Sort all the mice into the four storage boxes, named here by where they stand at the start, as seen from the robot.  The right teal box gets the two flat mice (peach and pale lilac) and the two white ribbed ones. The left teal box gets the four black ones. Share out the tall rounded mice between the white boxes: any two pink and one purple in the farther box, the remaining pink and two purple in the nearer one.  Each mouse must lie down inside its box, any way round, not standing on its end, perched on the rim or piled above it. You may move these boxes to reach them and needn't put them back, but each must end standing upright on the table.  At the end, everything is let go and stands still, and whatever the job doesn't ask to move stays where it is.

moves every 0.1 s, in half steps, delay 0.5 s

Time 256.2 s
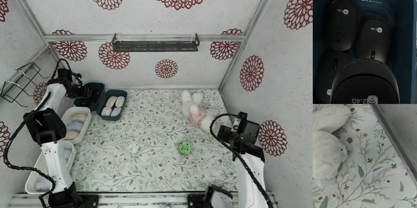C550 R590658335529571564591500459084 L381674413509586551600491498059

L511474517511504498490
L513474517511504498490
L511474517511504498490
L511474517511504498490
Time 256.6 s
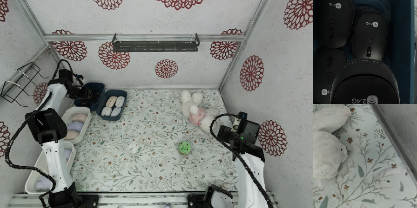C550 R590658335529571564591500459084 L381674412510586550599490496059

L511474517511504498490
L511474517511504498490
L511474517511504498490
L511474517511504499490
L508476513509504499490
L507478511508502501490
L506480508506502500490
L504482508
L504482506
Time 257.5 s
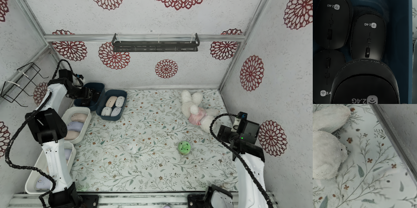C550 R590658335529571564591500459084 L382673413512585551599489495059

L504484506
L504484506
L504486506
L504486506
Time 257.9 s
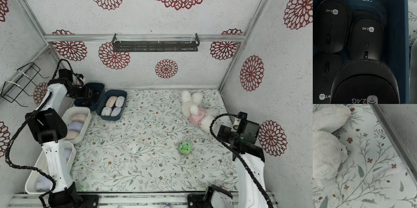C550 R590658335529571564591500459084 L382673413512585552599489494059

L504486506
L504486506
L508514507504504499490
L511542510504506499490
L510542508
L508542507
L506532513508504501490
L506538513506502500490
L507534509506502502490
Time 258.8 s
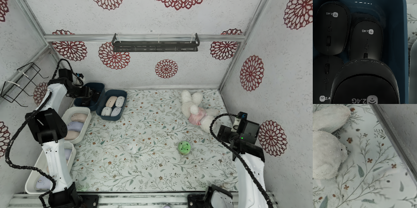C550 R590658335529571564591500459084 L382675414513584552599489494059

L504524512506502502490
L506524508
L504522508
L503528503
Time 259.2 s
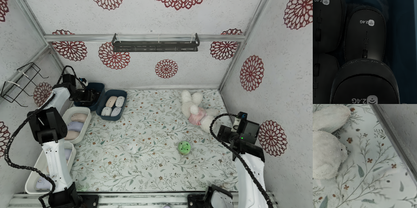C550 R590658335529571564591500459084 L383684413514585551599488492059

L504532501
L504534499
L504534499
L504530499
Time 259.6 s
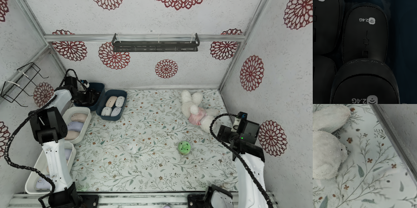C550 R590658335529571564591500459084 L383686415514583553599489492059

L504526499
L504522499
L505520498
L503518497
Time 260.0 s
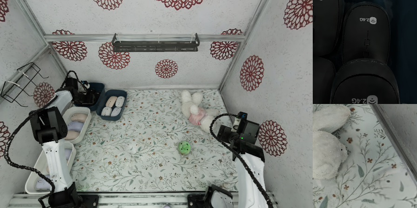C550 R590658335529571564591500459084 L383688415514583554599489492059

L503514497
L503512499
L503512499
L503512499
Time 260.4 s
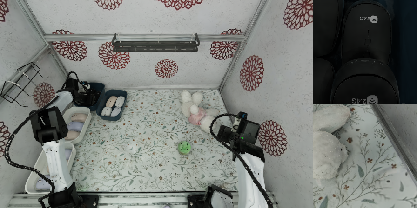C550 R590658335529571564591500459084 L384690415514583554599489491059

L503512499
L501510498
L503508499
L501506498
L501506498
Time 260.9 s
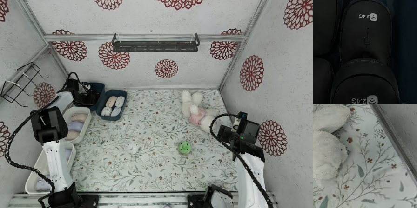C550 R590658335529571564591500459084 L384690415514583554599489491059

L501506498
L501506498
L501506498
L501506498
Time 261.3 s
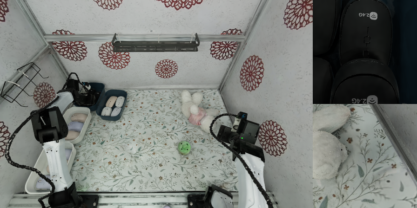C550 R590658335529571564591500459084 L384691415514583553599489491059

L501506498
L501506498
L501506498
L501504498
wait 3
L500500500500500500514
L501500498500500500509
L500500500500500500506
L501502496
L501502496
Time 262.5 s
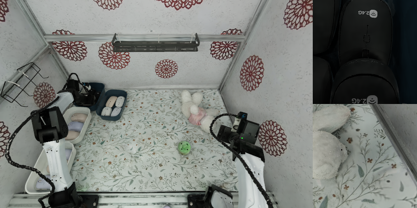C550 R590658335529571564591500459084 L384691415514583553599489491059

L501502496
L501502496
L501476496
L502452494
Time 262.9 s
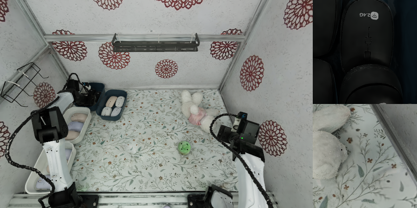C550 R590658335529571564591500459084 L384691415514583554599490491068

L502410488
L499372485
L494358456502500505518
L493354423505500510518
L490366406504500514510
L484378412507498515500
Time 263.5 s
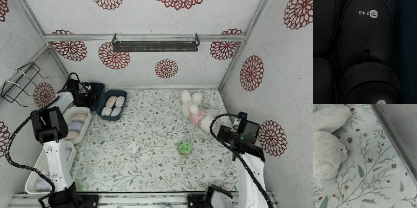C550 R590658335529571564591500459084 L384689414514584552599489491068

L482404435507498515500
L481432445504496512500
L480454466503496510500
L483464477502496507500
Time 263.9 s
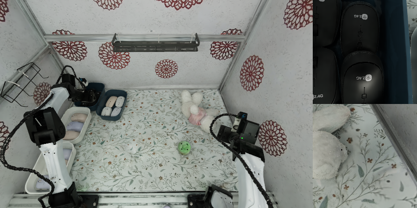C550 R590658335529571564591500459084 L385674406513585551599491490085

L484466486502496505500
L484464486503496503500
L485464488505496504500
L485464488505496504500
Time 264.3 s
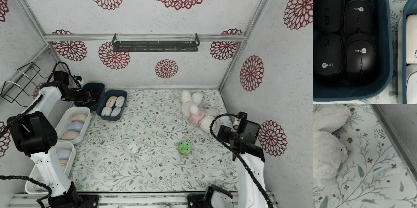C550 R590658335529571564591500459084 L385665399509584553599496489085

L484464490505496504500
L484462490505496504500
L484462490505496504500
L484462490505496504500
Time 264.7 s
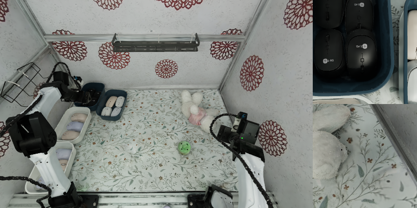C550 R590658335529571564591500459084 L385665398509585552599496489085

L484462490505496504500
L484462490505496504500
L486462493506496502500
L491466497506496502500
L496478501
L499488502
L501492503
L501490503
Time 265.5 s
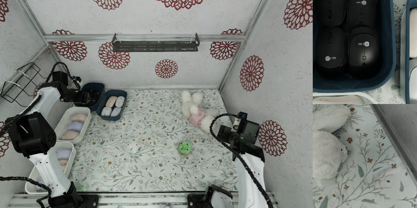C550 R590658335529571564591500459084 L383664397508585552599497490085

L501490503
L501490503
L501490504
L501490504
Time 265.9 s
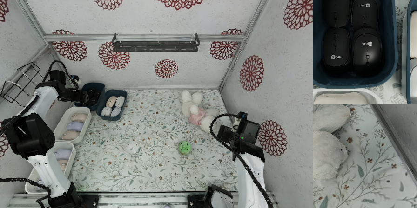C550 R590658335529571564591500459084 L383662396507585553600498490085

L501490504
L501490504
L501490504
L501490504
L501490504
L501494503
L502496501
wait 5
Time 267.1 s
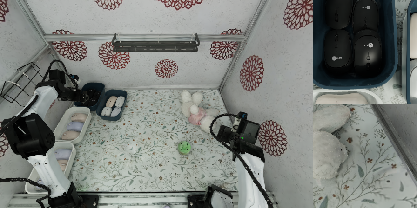C550 R590658335529571564591500459084 L382661397507584553600498490085

hold
hold
hold
hold
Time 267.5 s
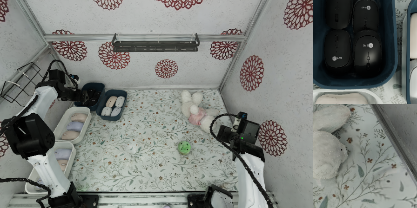C550 R590658335529571564591500459084 L382661397506584553600498491085

done
